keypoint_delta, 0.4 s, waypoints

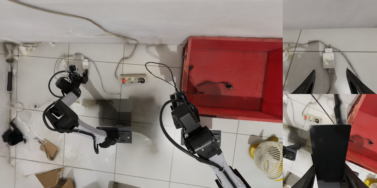R 79 776 -134, -19 95 25, 95 11 31, 52. L -537 1120 62, 6 66 75, 100 -1 -7, 62. Camera 1201, -12 99 -8, 99 12 0

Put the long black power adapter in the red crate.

R642479531577511526501490500 L500500500496499501505499500
